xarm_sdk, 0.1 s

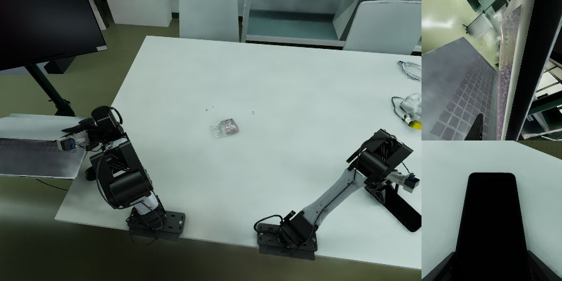R 200 -622 14, -61 -49 -62, -63 78 0, 78. L 195 556 222, -6 99 -9, 59 11 80, 25. Camera -196 4 858, 55 8 -83, 13 -99 -1
right.set_servo_cartesian([199.9, -622.2, 14.0, 179.9, -51.7, -141.1])
right.set_gripper_position(701)
left.set_servo_cartesian([194.9, 556.3, 221.9, 96.7, -36.2, 179.5])
left.set_gripper_position(228)

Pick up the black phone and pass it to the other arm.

right.set_servo_cartesian([200.6, -618.4, 11.3, 178.5, -50.3, -140.1])
right.set_gripper_position(335)
left.set_servo_cartesian([175.8, 551.5, 187.3, 99.3, -20.6, 180.2])
left.set_gripper_position(214)
